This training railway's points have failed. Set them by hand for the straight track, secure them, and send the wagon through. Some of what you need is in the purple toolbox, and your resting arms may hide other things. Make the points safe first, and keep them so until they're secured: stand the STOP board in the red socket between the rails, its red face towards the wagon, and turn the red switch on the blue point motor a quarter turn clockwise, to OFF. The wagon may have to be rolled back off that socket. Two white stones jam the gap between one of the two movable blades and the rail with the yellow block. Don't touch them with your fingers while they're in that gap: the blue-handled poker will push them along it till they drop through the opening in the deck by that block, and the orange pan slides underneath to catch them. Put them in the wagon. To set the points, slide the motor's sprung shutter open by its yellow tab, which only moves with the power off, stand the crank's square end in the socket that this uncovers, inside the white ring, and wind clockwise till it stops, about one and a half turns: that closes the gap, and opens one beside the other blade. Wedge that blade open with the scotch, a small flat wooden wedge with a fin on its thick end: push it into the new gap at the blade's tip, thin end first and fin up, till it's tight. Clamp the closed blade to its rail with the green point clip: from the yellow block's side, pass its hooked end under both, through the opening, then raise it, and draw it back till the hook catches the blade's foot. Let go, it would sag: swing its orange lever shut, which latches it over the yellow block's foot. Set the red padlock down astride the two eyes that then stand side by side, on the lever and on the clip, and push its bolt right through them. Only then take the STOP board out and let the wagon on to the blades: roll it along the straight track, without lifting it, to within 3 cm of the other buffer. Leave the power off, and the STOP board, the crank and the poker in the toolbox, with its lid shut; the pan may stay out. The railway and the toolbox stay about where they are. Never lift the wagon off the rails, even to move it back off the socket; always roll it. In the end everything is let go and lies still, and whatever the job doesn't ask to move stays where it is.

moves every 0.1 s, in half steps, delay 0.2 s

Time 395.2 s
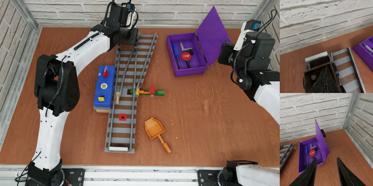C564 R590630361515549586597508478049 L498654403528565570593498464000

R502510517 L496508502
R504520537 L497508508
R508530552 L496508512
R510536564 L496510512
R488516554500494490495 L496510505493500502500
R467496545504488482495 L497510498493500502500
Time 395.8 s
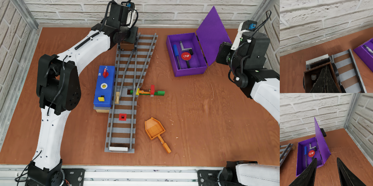C564 R590634363515550585597508478049 L498654405528565571593498464000

R442486525501482470495 L495504481493500502500
R423486513497478462495 L495496468495500503500
R441490510498484468495 L495496468495500503500
R444502507494484465495 L495480458492500504500
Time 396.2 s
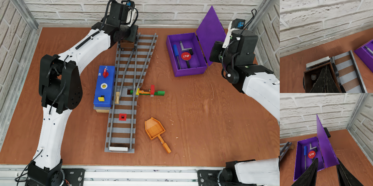C564 R584637368514550585599500484043 L498654407529564571593498464000

R445514502493484461500 L497462452493500502500
R456516504493488467500 L496460453493500502500
R451524504493486467500 L492434448
R458530505494488465500 L491408447499498502500
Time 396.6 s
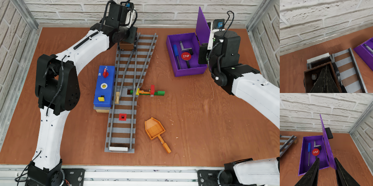C564 R575636368514549586599486492037 L497654404528565570593498464000

R459534503494488465500 L489396446
R456546501493486464500 L475386445500496500500
R460554499491486463500 L462388439498494499500
R464558497491486463500 L454400438496494499500
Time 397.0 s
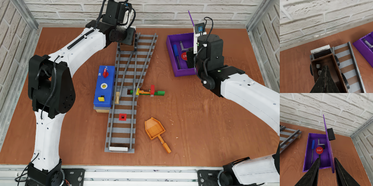C564 R565639367513549586596471501037 L494652398525571566593499465000

R472554496491486463500 L443410437493492499500
R479548494493486461500 L440416434493494499500
R485542496494488462500 L446424432493494499500
R484548495494488462500 L470432448
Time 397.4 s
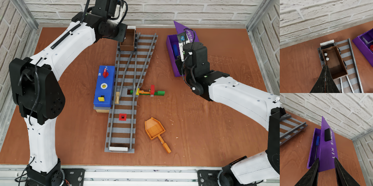C564 R557646366513549586589455512037 L485642391521575562595500468000

R481554495493486461500 L494438465
R481556498494486462500 L510450475505502494500
R483554499494488465500 L513452480507502495500
R488548503495490471500 L514450483508502493500
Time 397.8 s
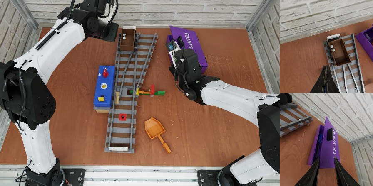C564 R553651364514549586580444519037 L478638386518579559596500471000

R491544505497492475500 L514448486509502495500
R495540506498494480500 L516446487511502493500
R498538506500496484500 L516446487511502493500
R498538506499498489500 L516446487511502493500
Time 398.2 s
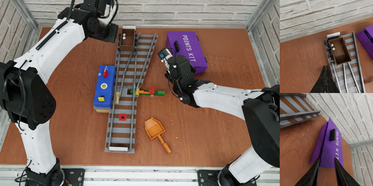C564 R549658364515549586569433527037 L477639385517580558596501471000

R498538506499498489500 L516446487511502493500
R493536505497498490500 L516446487511502493500
R490534503499500492500 L516446487511502493500
R485522490501500493500 L517446488511502493500
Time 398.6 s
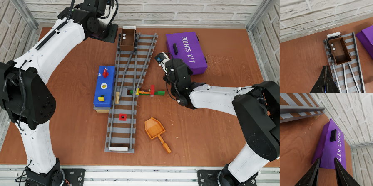C564 R548663364515549586565430529037 L477639385517580558596501471000

R480514477498500493500 L514450488511502493500
R481502457497500495500 L512460491508502493500
R486492443 L511474493507502495500
R496466438 L512482494504502495500
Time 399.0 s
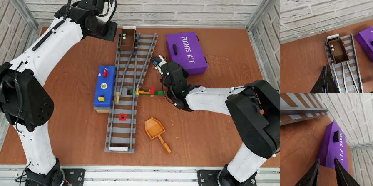C564 R545664362515548586563428529037 L477635385518578560596500471000

R501446440498506499500 L512482494504502495500
R507446449497506498500 L512478497504502495500
R512460453494506495500 L514478496505502497500
R517478460489506491500 L512478497505502497500
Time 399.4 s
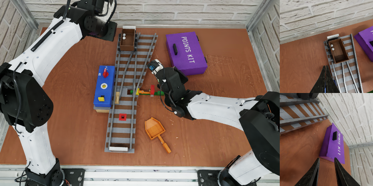C564 R541656353513546588564429528037 L477635384518578560596500471000

R514488466489506491500 L512478497507502495500
R514488473492506491500 L512478497507502495500
R509486479493504492500 L512478497505502497500
R507484485495504496500 L512476497507502495500
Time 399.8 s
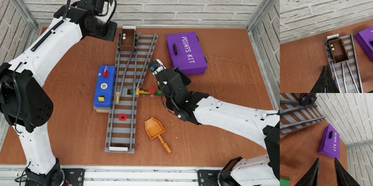C564 R541650348514547587564429528037 L477635384518578559596500471000

R506482489495504496500 L514474498507502495500
R505480491 L514474498507502495500
R503478492 L514474498507502495500
R502478491 L514474498507502495500
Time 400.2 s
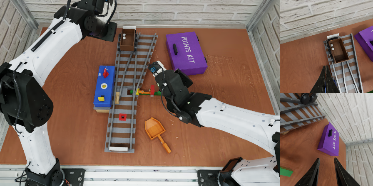C564 R542649345515548586563428529037 L477636384518579559596500471000

R502484494 L514474498507502495500
R504488498 L512476497507502495500
R504492501 L511478499505500497500
R503492502 L507486501
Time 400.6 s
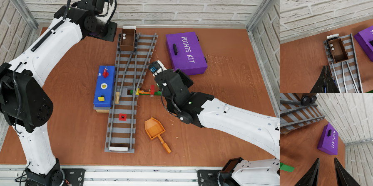C564 R542646343515549586563428530037 L477635384518578560596500471000

R503492502 L503494502
R503490502 L503496502
R502490504 L502496504
R502490504 L502496504
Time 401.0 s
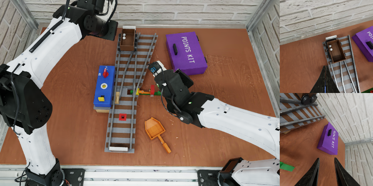C564 R542647343516549586563428530037 L478633384519577561595499470000

R502490504 L502496504
R502490504 L502496504
R502490504 L502496504
R503492502 L500496503
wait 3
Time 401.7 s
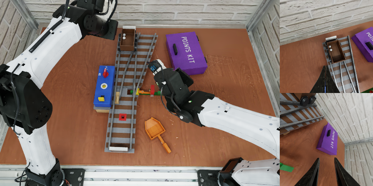C564 R542645344516549586563428529037 L479632384520577561596499470000

hold
hold
L502502501500500500540
L502502501500502500540
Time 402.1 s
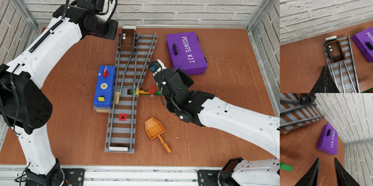C564 R542646343517549585563428529037 L479632384520577561596499470000

L502502501500502500540
L502502501500500500540
L502502501500500500540
L499502502500500500524
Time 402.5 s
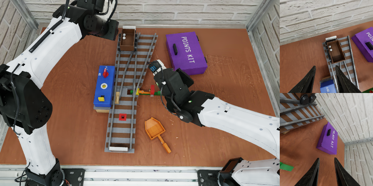C564 R542646343517549585563428529037 L479632384520577561596499470057

L499502502500500500509
L500502503
L499502502
hold
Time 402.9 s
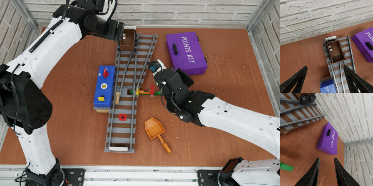C564 R542645343517549585563428529037 L479632384520577561596499470090

hold
hold
hold
hold
